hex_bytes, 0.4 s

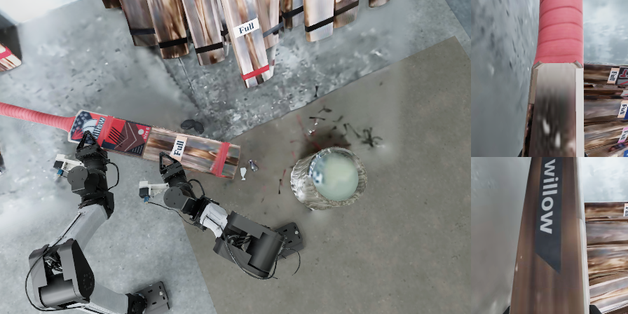R -232 828 141, -53 24 82, 6 -95 32, 48. L -477 822 217, -30 16 94, 3 -98 18, 30. Camera 947, 0 98 18, 100 0 0

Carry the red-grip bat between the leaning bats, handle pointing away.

ABE73184173C59F8A29B79178009767C5566863C98
